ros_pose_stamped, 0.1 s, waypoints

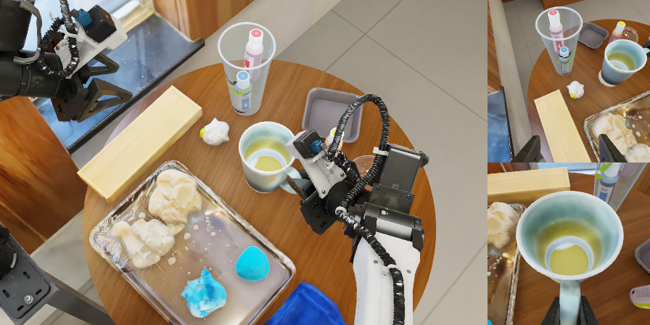R 419 37 104, 3 79 -61, 100 -5 -2, 16. L 301 291 242, 72 -27 -64, -35 -94 0, 49. Camera 140 -116 851, 29 29 -91, 70 -72 0
right_pose: {position: {x: 0.4190, y: 0.0365, z: 0.1040}, orientation: {x: -0.653, y: -0.614, z: -0.315, w: 0.312}}
right_gripper: {position: 0.0156}
left_pose: {position: {x: 0.3007, y: 0.2908, z: 0.2416}, orientation: {x: 0.891, y: -0.162, z: 0.417, w: 0.075}}
left_gripper: {position: 0.0492}

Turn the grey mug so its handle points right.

right_pose: {position: {x: 0.4199, y: 0.0387, z: 0.1166}, orientation: {x: -0.642, y: -0.618, z: -0.329, w: 0.313}}
right_gripper: {position: 0.0000}
left_pose: {position: {x: 0.3016, y: 0.2909, z: 0.2415}, orientation: {x: 0.891, y: -0.166, z: 0.417, w: 0.072}}
left_gripper: {position: 0.0495}
